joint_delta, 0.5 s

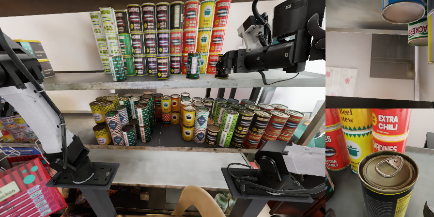R joints 41 33 53 -35 23 5, 216 -210 348, 93 28 -22, 29 -96 1, 82. L joints 96 95 82 -90 56 -76, 110 578 219, 83 -4 -55, 2 100 -4, 92. Camera -245 -5 407, 89 8 -46, 7 -100 -3

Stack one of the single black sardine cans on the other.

R431537463580456493501
